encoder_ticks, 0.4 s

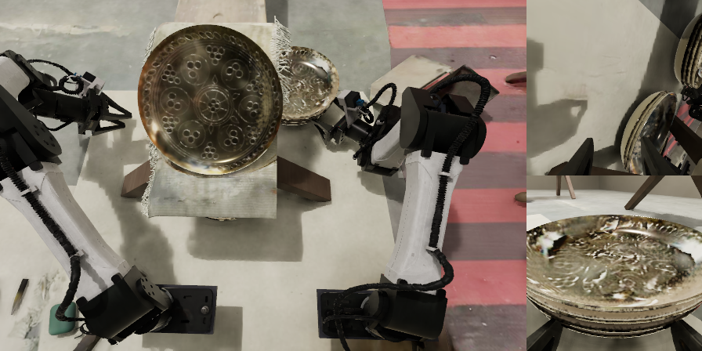R joints -12 163 73 72 -58 -16, 506 -159 47, 66 73 -16, 74 -67 2, 94. L joints 36 157 128 -78 41 24, 429 378 110, 22 -66 -72, 22 -68 69, 42. Camera 58 1 699, 36 2 -93, 2 -100 -1
1914,3902,2880,2870,1385,1863,94,2461,3835,3508,1166,2517,2325,42

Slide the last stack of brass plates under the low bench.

2012,3917,2954,2867,1446,1909,94,2461,3835,3508,1166,2517,2325,42
